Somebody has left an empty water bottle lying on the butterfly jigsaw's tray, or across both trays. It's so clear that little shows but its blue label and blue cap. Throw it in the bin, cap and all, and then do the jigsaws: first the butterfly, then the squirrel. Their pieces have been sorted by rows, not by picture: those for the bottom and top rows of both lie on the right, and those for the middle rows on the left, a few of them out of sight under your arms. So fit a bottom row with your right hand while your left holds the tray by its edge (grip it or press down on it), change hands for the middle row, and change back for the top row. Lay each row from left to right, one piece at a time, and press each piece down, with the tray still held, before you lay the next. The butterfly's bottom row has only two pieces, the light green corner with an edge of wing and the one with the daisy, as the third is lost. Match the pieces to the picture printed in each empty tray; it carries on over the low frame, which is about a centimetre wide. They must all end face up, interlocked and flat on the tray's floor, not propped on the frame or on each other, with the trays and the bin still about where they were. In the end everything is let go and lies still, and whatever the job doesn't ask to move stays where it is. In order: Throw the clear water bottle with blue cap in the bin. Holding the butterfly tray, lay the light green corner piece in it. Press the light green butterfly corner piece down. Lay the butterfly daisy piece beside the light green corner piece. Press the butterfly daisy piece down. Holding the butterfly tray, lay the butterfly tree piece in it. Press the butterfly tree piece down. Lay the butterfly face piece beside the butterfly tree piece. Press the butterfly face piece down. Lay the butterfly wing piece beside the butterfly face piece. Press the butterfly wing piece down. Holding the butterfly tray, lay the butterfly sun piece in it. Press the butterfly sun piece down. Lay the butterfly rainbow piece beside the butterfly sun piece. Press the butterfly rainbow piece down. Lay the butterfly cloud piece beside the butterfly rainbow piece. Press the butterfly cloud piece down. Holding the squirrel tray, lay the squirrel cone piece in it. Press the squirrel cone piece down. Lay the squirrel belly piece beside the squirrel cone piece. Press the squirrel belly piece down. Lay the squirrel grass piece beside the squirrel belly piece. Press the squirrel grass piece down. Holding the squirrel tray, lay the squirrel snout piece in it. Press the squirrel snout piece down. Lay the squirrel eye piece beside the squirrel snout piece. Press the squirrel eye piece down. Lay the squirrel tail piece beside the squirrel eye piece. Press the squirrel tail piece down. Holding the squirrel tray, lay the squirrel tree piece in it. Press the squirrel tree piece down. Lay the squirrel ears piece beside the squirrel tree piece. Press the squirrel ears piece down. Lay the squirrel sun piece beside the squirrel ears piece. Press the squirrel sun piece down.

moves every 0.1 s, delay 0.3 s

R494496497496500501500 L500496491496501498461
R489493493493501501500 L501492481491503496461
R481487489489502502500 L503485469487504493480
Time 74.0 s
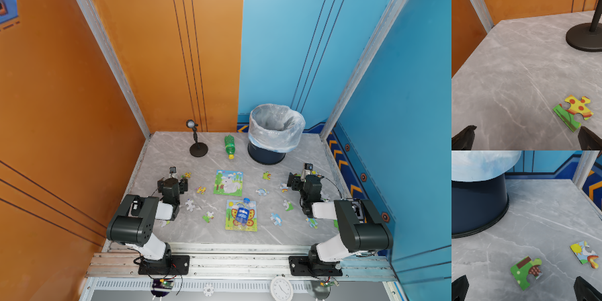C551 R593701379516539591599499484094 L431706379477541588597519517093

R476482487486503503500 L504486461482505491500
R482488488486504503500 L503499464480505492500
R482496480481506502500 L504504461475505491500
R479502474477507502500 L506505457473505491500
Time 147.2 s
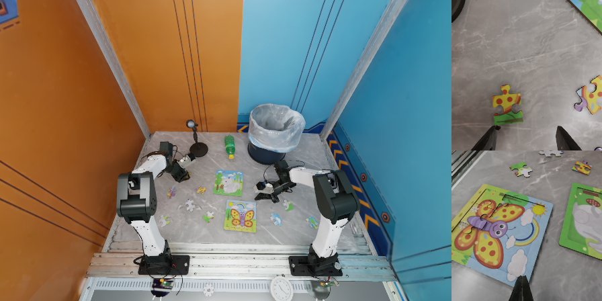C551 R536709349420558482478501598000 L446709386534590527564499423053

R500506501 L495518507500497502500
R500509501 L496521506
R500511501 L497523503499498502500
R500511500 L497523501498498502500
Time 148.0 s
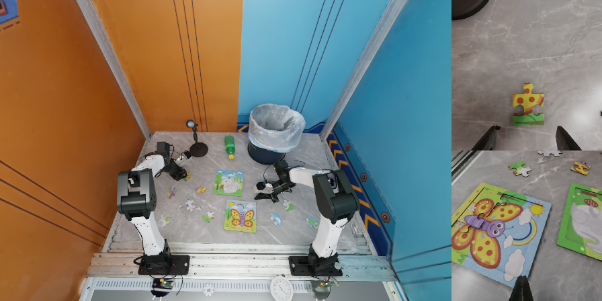C551 R536710350420558483478499598000 L442712390532589531568501427053

R501511500 L498521497497499501500
R501509499 L498519498497499501500
R501508499 L498518498497499501500
R501508499 L498518498497499501500
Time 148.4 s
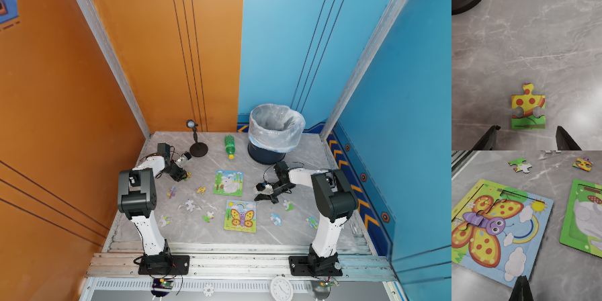C551 R536712350420558483478499598000 L442714390532589531569501427053

R501508498 L498517498497499501500
R501507498 L498515498498499501500
R500505499 L498510497
R500502501 L499504499
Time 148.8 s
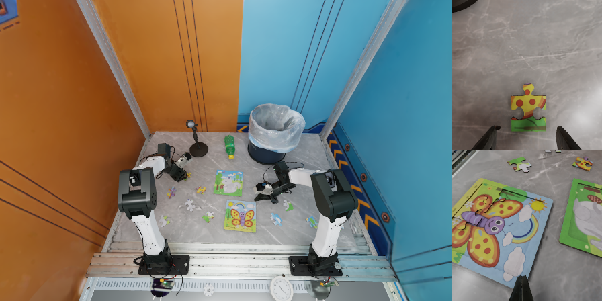C551 R536713349420558483478499598000 L442716390532590530569500427053

hold
hold
hold
hold
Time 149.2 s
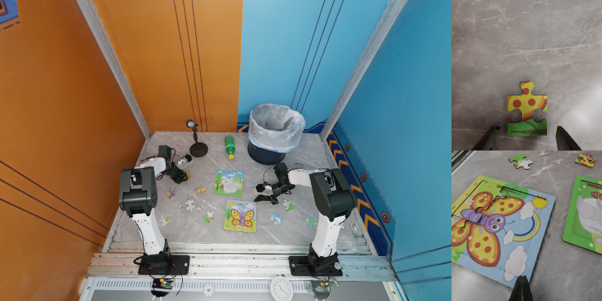C551 R536714349420558482478500598000 L442719390531590530569500428053

hold
R500504499
R499508498
R499508498
R499508498 L500503499
R499507500 L499506498499500500500
R499505500 L499506498
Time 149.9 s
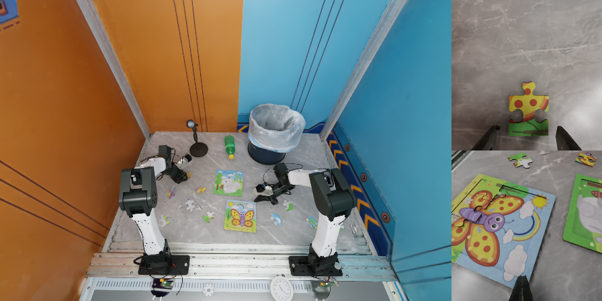C551 R536715349420558482478500598000 L442719390531590530569500428053

R499505499 L499507497
R499505499 L499507498
R499505499 L499506498
R499505498 L499506499
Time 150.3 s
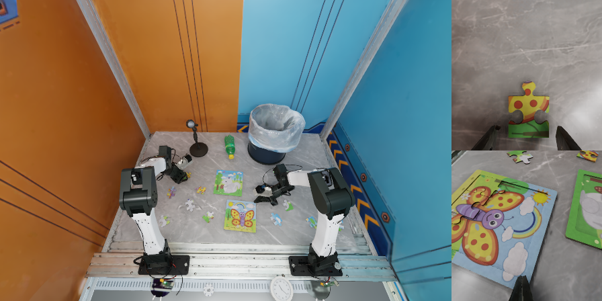C551 R536717349420558483479500598000 L442720390531590529569499428053

R499505498 L499505499
R499504498 L499504499
R499503499 L499503499
R499502499 L499503499
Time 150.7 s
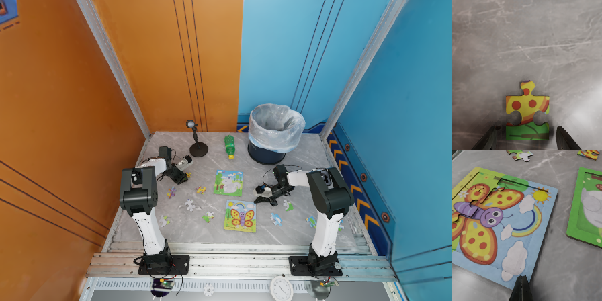C551 R536718349420558483479500598000 L442721389531591529569499428053

R499502499 L499503499
R499502499 L499502499
R499502499 L500502498
R499502499
R499502499
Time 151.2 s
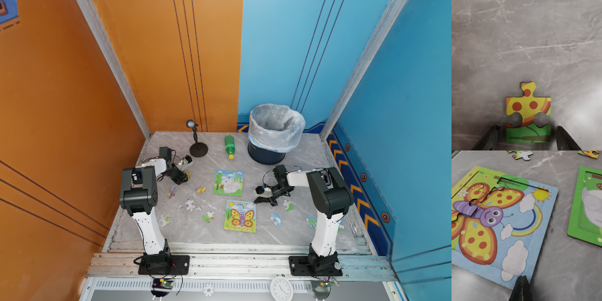C551 R536718349420558483479500598000 L442722389531590529569499428053

R500502499
R501502499
R501502499
R501502499
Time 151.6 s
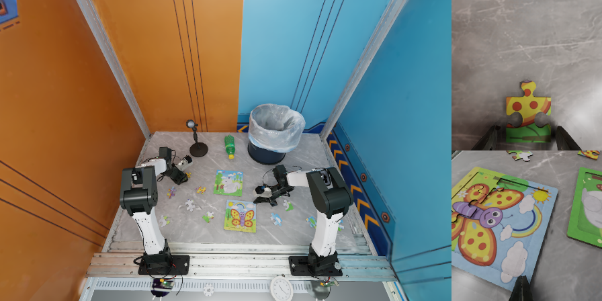C551 R535718349420557483479500598000 L442722389531590529569499428053

R501502499
R501502499
R501502499 L500501499499500500495
R501502499 L500501499499500500495
R501502499 L500501499499500500494
R501502499 L500501498499500500494
R501502499 L500501499499500500494
R501502499 L500501498499500500494
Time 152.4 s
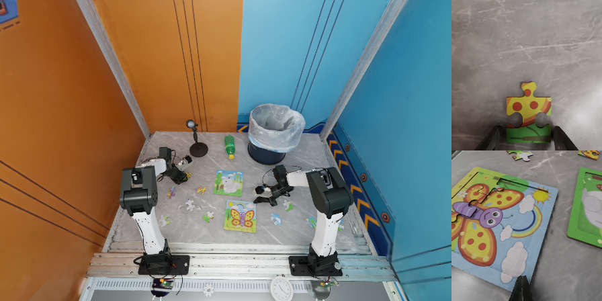C551 R535718349420557483479500598000 L442722390531590529569499428047

R501502499 L500501499499500500494
R501502499 L500501498499500500495
R501502499
R501502499
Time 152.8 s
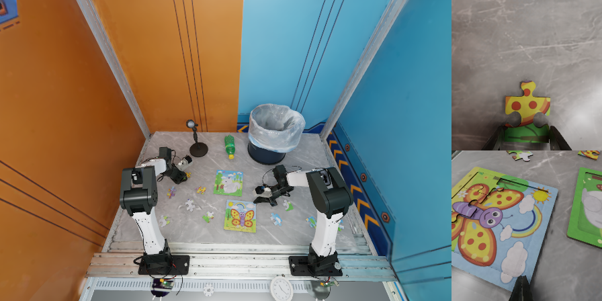C551 R535718349420557483479500598000 L442722390531590529569499428039

R501502499
R502504499 L500492498502500501507
R503506498499500497500 L500483498504500501500
R504508498499500496500 L500473498504500501500
R505510497499500495500 L500462500504500501500
R506512497498500494500 L509460498504503500500
R507514496498500493500 L517460496506507500500
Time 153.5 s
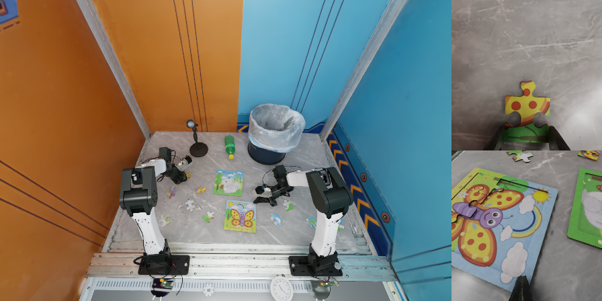C551 R535718349420557483479500598000 L442721388531591529570499428039

R507513496498500493500 L527463490506511500500
R507513496499500493500 L535466484506515500500
R507513496499500493500 L536472481505515499500
R507513496499500493500 L536478477504516499500
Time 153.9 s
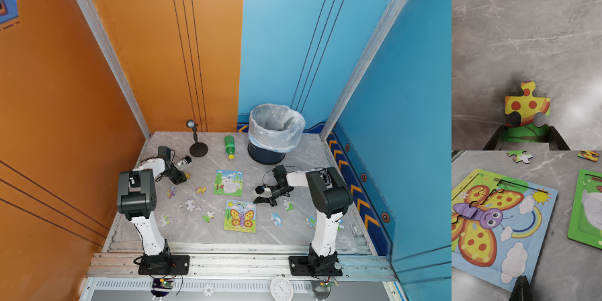C551 R535718349419556482479500598000 L444715385531591527568499427039

R507513496499500493500 L537481476504516498500
R507513496499500493500 L540482475504517498500
R507513496499500493500 L532481483505514497500
R507513496499500493500 L532482484505514497500
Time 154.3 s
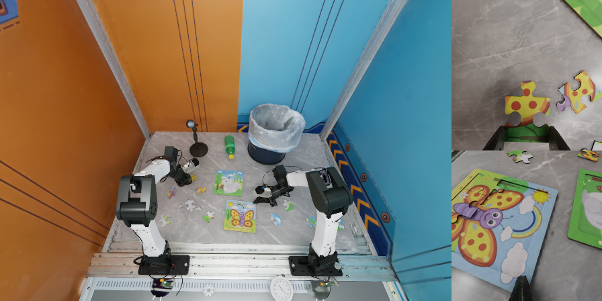C551 R535718349419556482479500598000 L454712377534592522556499417039

R507513496499500493500 L534483481505515497500
R507513496499500493500 L540484476504517496500
R507513496499500493500 L534484481504514496500
R507513496499500493500 L533484482504514496500
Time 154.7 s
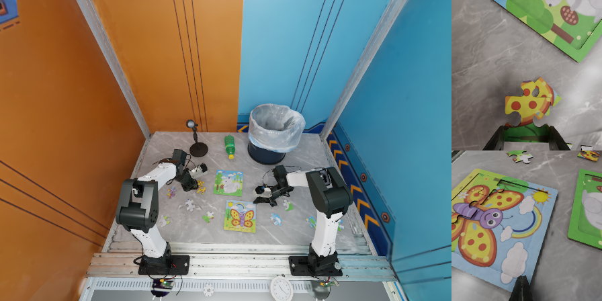C551 R535718349419556482479500598000 L463711370535592517545499411039

R507513496499500493500 L535486480504514495500
R507513496499500493500 L540487475504516495500
R507513496499500493500 L534486480504514495500
R507513496499500493500 L534486482504513495500
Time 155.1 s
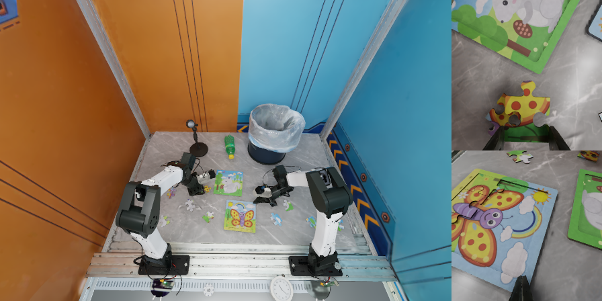C551 R535718349419556482479500598000 L472711362537592511532498405039

R507513496499500493500 L535487481504514495500
R507513496499500493500 L540489476503516495500
R507513496499500493500 L534489481504513494500
R507513496499500493500 L533490482504512494500
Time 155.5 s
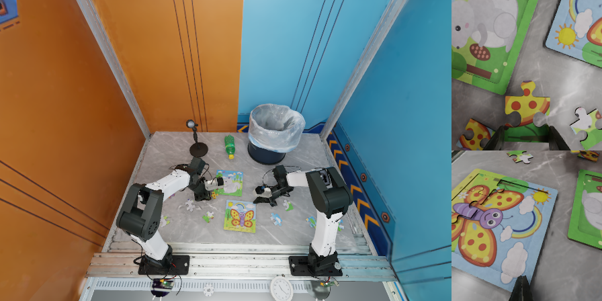C551 R535718349419556482479500598000 L481712355538592505519497402039

R507513496499500493500 L535492481504513494500
R507513496499500493500 L540492480504514494500
R507513496499500493500 L536491484504512494500
R507513496498500493500 L530494488503510494500
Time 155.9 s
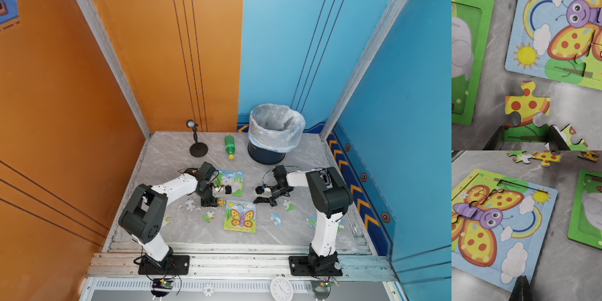C551 R535718349419556482479500598000 L490713346537593498506496400039

R507513496499500493500 L526497490502508495500
R507513496499500493500 L525499491501507495500
R507513496499500493500 L524499491501507495500
R507513496498500493500 L519495496502505495500
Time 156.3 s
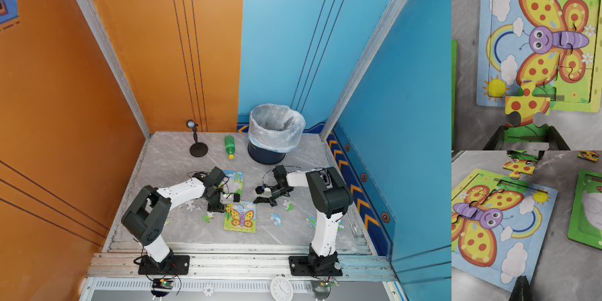C551 R535718349419556482479500598000 L498714341538592495493498400039

R507513496498500493500 L515496499502503494500
R507513496499500493500 L512498501502501494500
R507513496499500493500 L512501500501501495500
R508513496498500493500 L512503499501501495500
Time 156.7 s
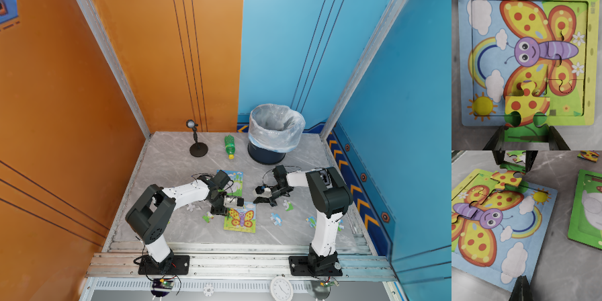C551 R535718349419556482479500598000 L501715338538592493488497401039

R507513496499500493500 L512502499501501495500
R507513496499500493500 L512502499501501495500
R508513496498500493500 L512499500501501495500
R508513496498500493500 L511497501501501495500
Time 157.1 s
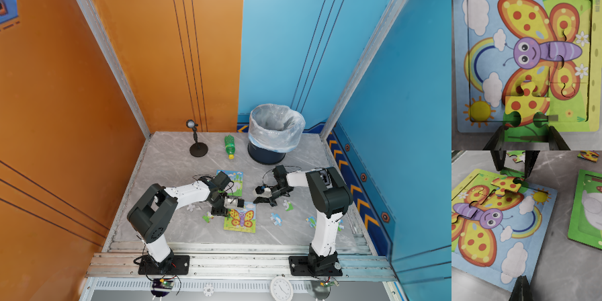C551 R535718349419556482479500598000 L501718337538592493488497401039

R507513496498500493500 L510495501502501495500
R507513496498500493500 L510494501501501495500
R508513496498500493500 L510494501501501495500
R507513496498500493500 L510493501501501495500
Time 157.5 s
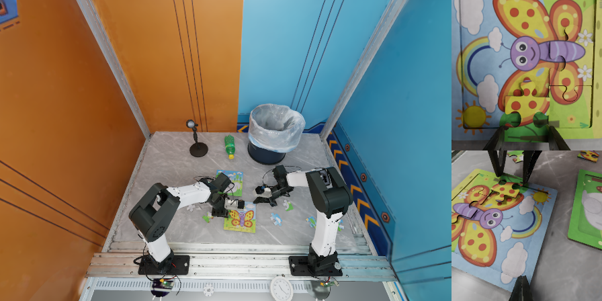C551 R535718349419556482479500598000 L502720337538592493487498401039

R507513496498500493500 L509493500501501495500
R507513496498500493500 L507494500500500496500
R507513496498500493500 L505495500
R508513496498500493500 L503496500
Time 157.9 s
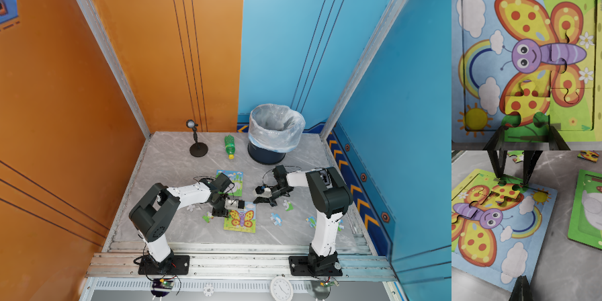C551 R535718349419556482479500598000 L503719337539592493487499401039

R508513496498500493500 L502496500
R507513496498500493500 L501497501
R507513496498500493500 L501497501
R508513496498500493500 L500497501
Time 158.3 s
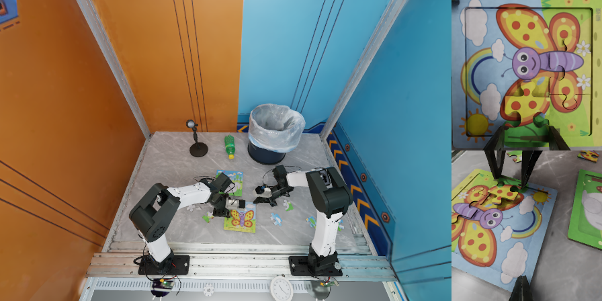C551 R535718349419556482479500598000 L504719337541591493487498401039

R508513496498500493500 L500497501
R507513496498500493500 L500497501
R507513496498500493500
R507513496498500493500
R508513496498500493500
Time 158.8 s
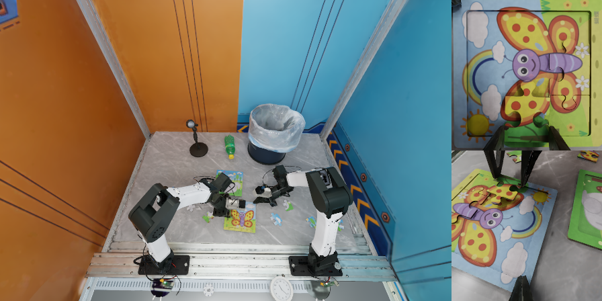C551 R535718349419556482479500598000 L504718337542591493487499401039

R508513496498500493500
R507513496498500493500 L498501500500499500500
R507513496498500493500 L497502500499497500500
R507513496498500493500 L497503500
R508513496498500493500 L498505499
R507513496498500493500 L498505499
R507513496498500493500 L498506499
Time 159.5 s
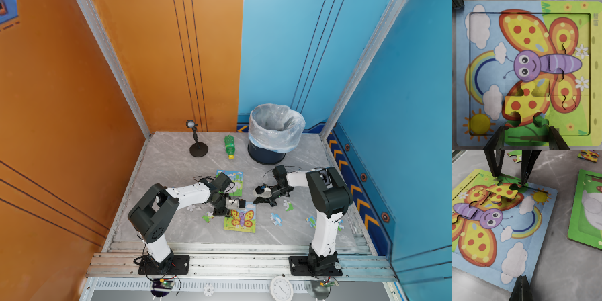C551 R535718349419556482479500598000 L504718337542590494488499401039

R508513496498500493500 L498506499
R507513496498500493500 L498506499
R507513496498500493500 L499506499
R507513496498500493500 L499506499
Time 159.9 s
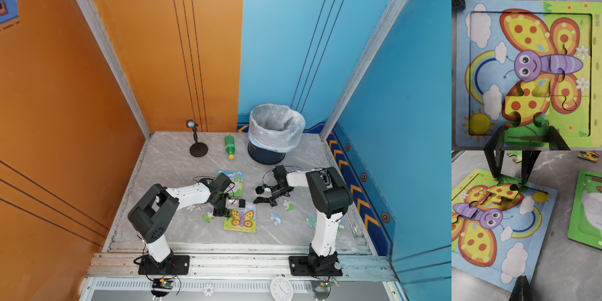C551 R535718349419556482479500598000 L504718337542590494489499401039

R508513496498500493500 L498506498
R507513496498500493500 L498506498
R507513496498500493500 L498505498
R507513496498500493500 L499504499
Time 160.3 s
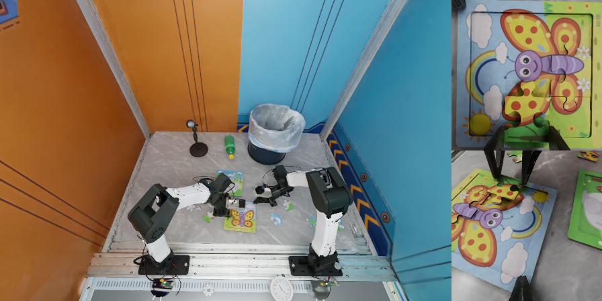C551 R535718349419556482479500598000 L504718337543590494489499401039

R508513496498500493500 L499503500
R508513496498500493500 L499503499
R508513496498500493500 L499503499
R507513496498500493500 L499503499
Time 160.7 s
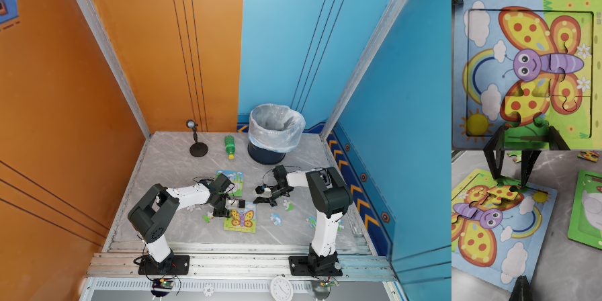C551 R535718349419556482479500598000 L504719337543590494489499401039

R507513496498500493500 L499503499
R507513496498500493500
R508513496498500493500
R508513496498500493500
R508513496498500493500
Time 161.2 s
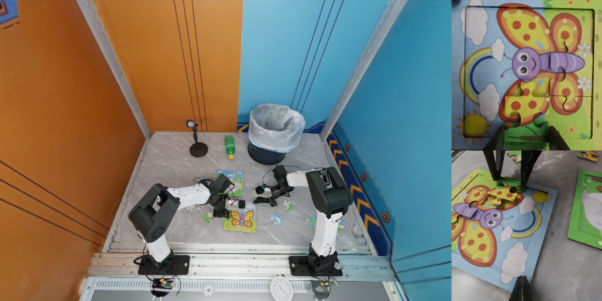C551 R535718349419556482479500598000 L504720337542590494489498401039

R507513496498500493500 L500500500500500500514
R507513496498500493500 L500500500500500500507
R508513496498500493500
R508513496498500493500
R507513496498500493500
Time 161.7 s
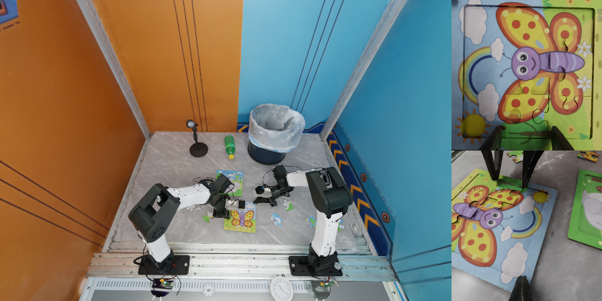C551 R535718349419556482479500598000 L504720337542590494489498401049

R507513496498500493500
R508513496498500493500
R507513496498500493500 L500495500500501503500
R508513496498500493500 L501490500501501506500
R508513496498500493500 L501488500501501511500
R507513496498500493500 L502487502503501515500
R507513496498500493500 L500492501504501518500
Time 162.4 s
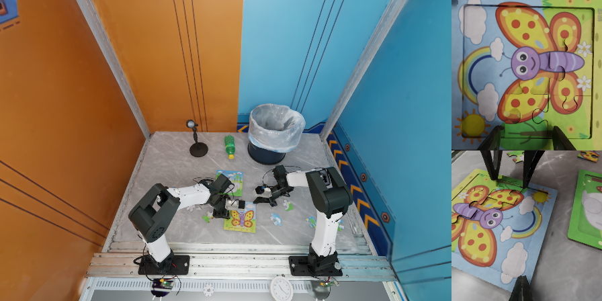C551 R535718349419556482479500598000 L504719336541591493489497401046

R508513496498500493500 L496498500504500521500
R508513496498500493500 L492503501503499517495
R507513496498500493500 L490506503502498512495
R507513496498500493500 L490506504502498508494
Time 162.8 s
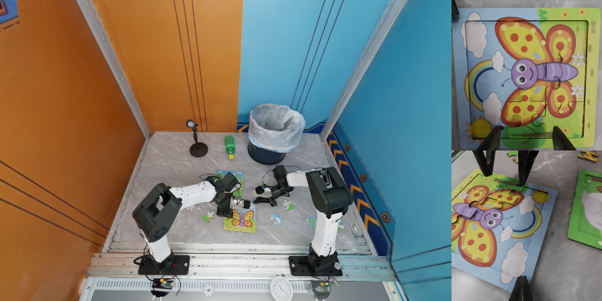C551 R535718349419556482479500598000 L507717336531595494486498401046

R508513496498500493500 L493505504502498506494
R507513496498500493500 L494504504502499505494
R508513496498500493500 L495504504503499504494
R507513496498500493500 L495503504503499503494
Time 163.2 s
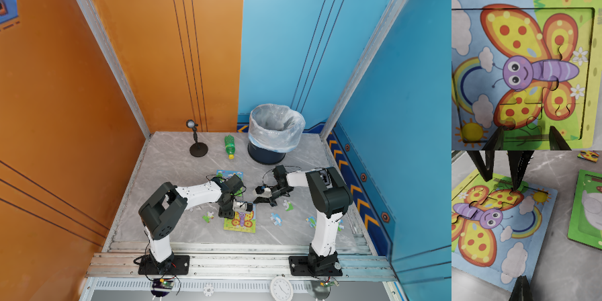C551 R535718349419556482479500598000 L506719335523597494486497401037

R507513496498500493500 L496504504503499503494
R508513496498500493500 L495504503502499503494
R508513496498500493500 L495504503502499503494
R507513496498500493500 L494505502502499504494
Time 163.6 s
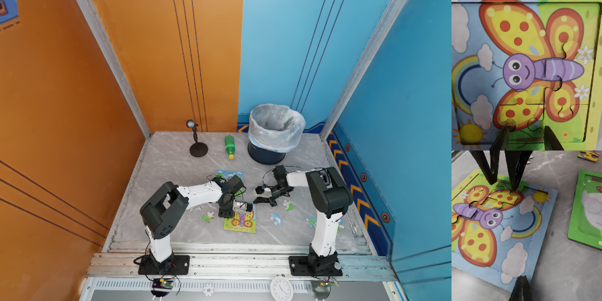C551 R535718349419556482479500598000 L506720335523597494487497401029

R507513496498500493500 L494505501501500504494
R508513496498500493500 L494507501501500505494
R508513496498500493500 L495510500500500506494
R507513496498500493500 L495509499499500506494
